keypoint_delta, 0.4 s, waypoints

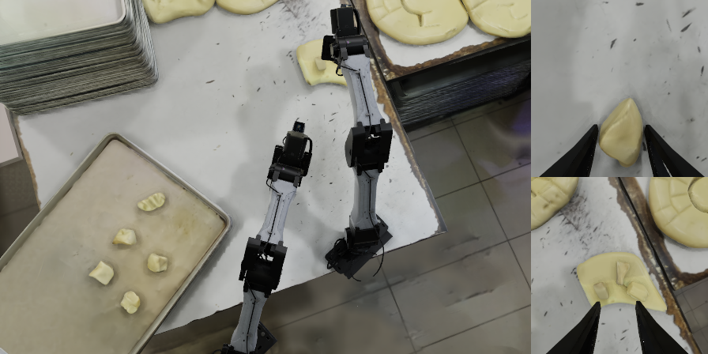R 211 1315 658, 5 90 44, 99 0 -11, 48. L 84 1441 378, 12 88 46, 97 0 -24, 61. Camera 1459, 0 98 21, 100 0 0

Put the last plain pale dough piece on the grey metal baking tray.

R500500500495500500504500499 L500500500493500502506500498
